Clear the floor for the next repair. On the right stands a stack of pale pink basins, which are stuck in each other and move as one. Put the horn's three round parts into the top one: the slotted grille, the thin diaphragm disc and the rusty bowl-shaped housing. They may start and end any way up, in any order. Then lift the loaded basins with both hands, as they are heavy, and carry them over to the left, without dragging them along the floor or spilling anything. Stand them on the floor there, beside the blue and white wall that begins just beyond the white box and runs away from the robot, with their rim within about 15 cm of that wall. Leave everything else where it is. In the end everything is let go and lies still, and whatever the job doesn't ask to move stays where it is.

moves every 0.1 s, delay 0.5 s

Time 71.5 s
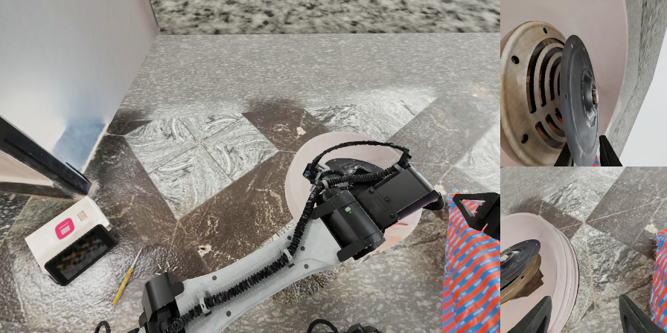C560 R610609293495567574593530479062 L563614308540563566532422555024

L497491520509492497500
L497490520510492497500
L497490520510492497500
L497491520510492497500
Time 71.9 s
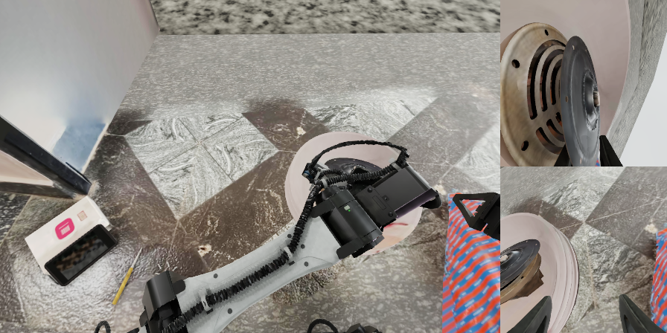C560 R610609293495567574593530479062 L563615309540564566532423555024

L497490520510492497500
L497490520510492497500
L496490520510492497500
L497490520510492498500
L500500500500500500500
hold
L499499502
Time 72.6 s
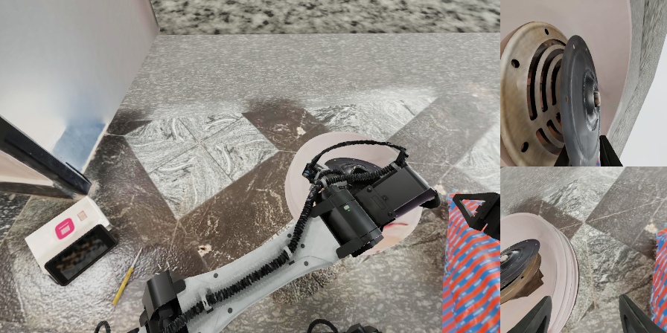C560 R610609293495567574593530479062 L563615309541564566532423555024

L497496506503497500500
L496496507504496500500
L496496507504496501500
L496496507504496501500
L497497505503497501500
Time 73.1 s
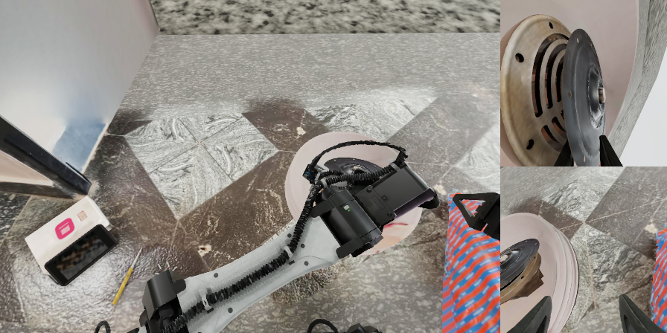C560 R610609293495567574593530479062 L563616308542565563533424556024

L498499503501498500500
L499500502501499500500
L498500503
L497500503502498501500
L497500503502498501500
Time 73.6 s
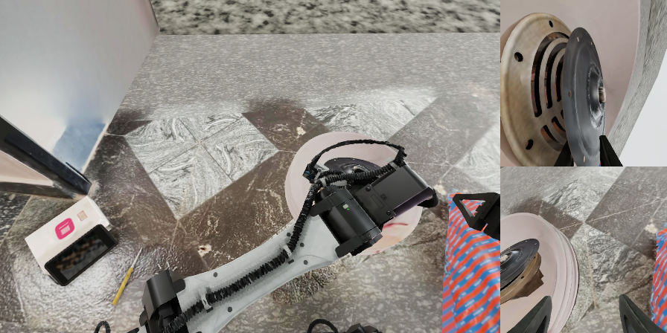C560 R610609293495567574593530479062 L564616308543566562533425557024

L497500503502498501500
L497500503503497501500
L497500503503497502500
L497500503503497502500
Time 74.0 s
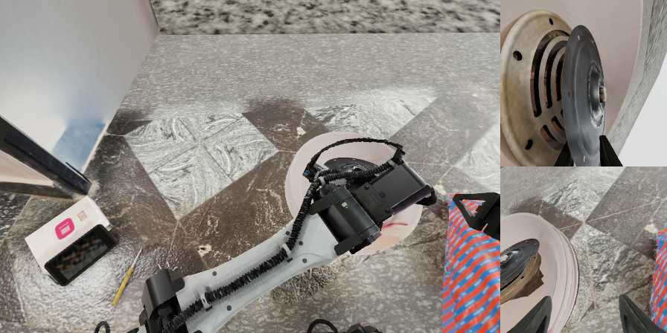C560 R610609293495567574593530479062 L564616308544566561533425558024

L497500503503497502500
L497500503503497502500
L497500503503497502500
L497500503503497502500
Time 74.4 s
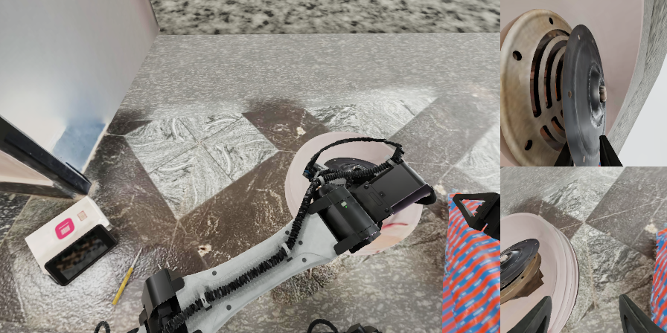C560 R610609293495567574593530479062 L564616308544566560533425558024

L498500502502498501500
L498500502502498501500
L498500502502498501500
L498500502502498501500
R497494498501499499500 L487482496504494503500
R494488496503498498500 L475464489505491504500
R494488497503498498500 L469453481505492505500
R495489497503499499500 L466446478506493505500
R496490497 L461431480510496503500
R496491497 L458415481515499501500
R497491497 L449433497518504511511
R497491497 L443458512520508523511
R498491497502501497500 L442484521519510531515
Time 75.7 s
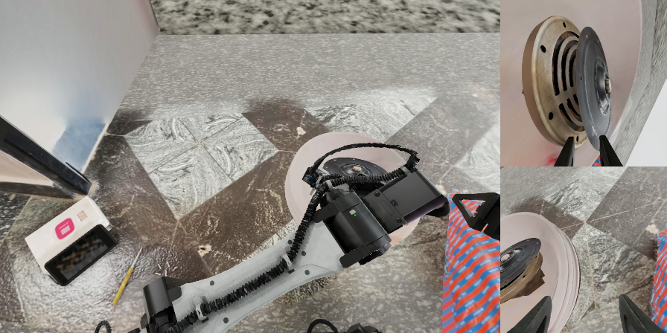C560 R609609293494567574593530480062 L561614302538570561539429558024

R500490498502502495500 L445502524517511536509
R496492502502504495500 L448504522515512537513
R493493506502505495500 L449497519515513535509
R484497514504506495500 L454485519516512529514
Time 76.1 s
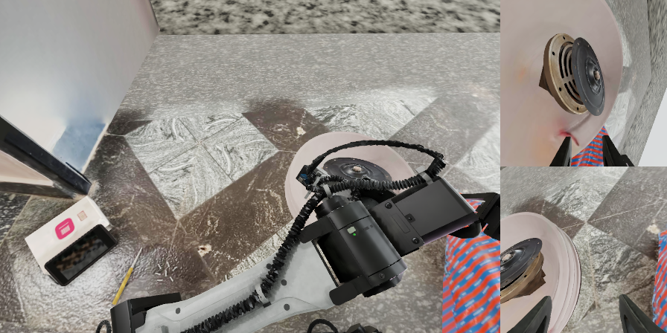C560 R609609293494567574593531480062 L552601295535568564548428550032

R475504521504505495500 L459478522518511523509
R478515525504504496500 L472486525516508514508
R486521528506504495500 L483499528513506507500
R500534526503505497500 L495515529509503501500
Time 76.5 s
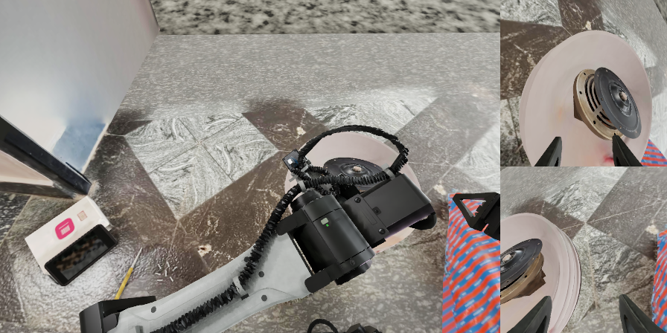C560 R608608293495566575593530479062 L539608299520572566578448534049

R506544525500504499500 L502525530507500497500
R508535519501504499500 L502517525507499495500
R506528515501503499500 L501509522507498494500
R504517509501503498500 L501504515505499496500
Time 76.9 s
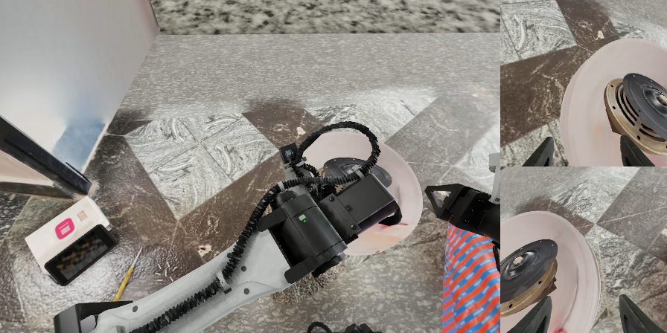C560 R598611299495566575594529482062 L529613302510572569593469518063

R504508506501502498500 L500504509502499497500
R504505505501502498500 L500500507502499497500
R504506503500503498500 L500499508503499497500
R504505503500503498500 L499498509503498497500
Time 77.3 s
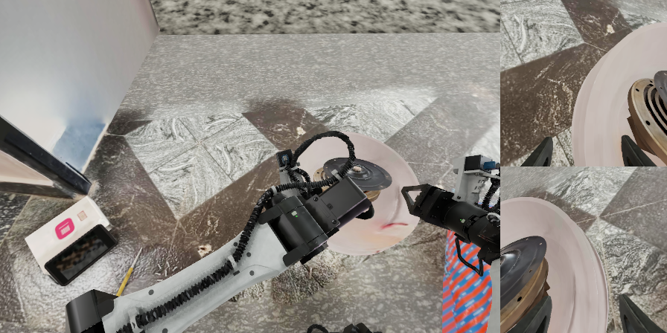C560 R596625305493568573593531480062 L527625307507573568596475516064

R504505503 L499497509504498497500
R503505503 L499495510504498497500
R503505503 L499495510504498497500
R503505503 L499495510504498497500
